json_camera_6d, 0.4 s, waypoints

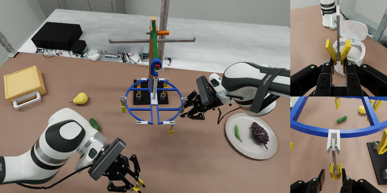R 170 70 715, -70 42 58, -2 -82 57, 37. L -19 300 519, 73 68 4, -60 67 -44, 18. Camera 839, 0 -57 -82
{"right": {"position": [0.170, 0.070, 0.715], "rotation": [-0.714, -0.386, -0.584, -0.024, -0.820, 0.572], "gripper": 0.037}, "left": {"position": [-0.019, 0.300, 0.519], "rotation": [0.329, -0.300, -0.895, -0.600, 0.666, -0.444], "gripper": 0.018}}

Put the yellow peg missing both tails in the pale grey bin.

{"right": {"position": [0.165, 0.063, 0.718], "rotation": [-0.709, -0.400, -0.580, -0.007, -0.819, 0.574], "gripper": 0.037}, "left": {"position": [0.040, 0.386, 0.501], "rotation": [0.257, -0.244, -0.935, -0.786, 0.511, -0.349], "gripper": 0.000}}
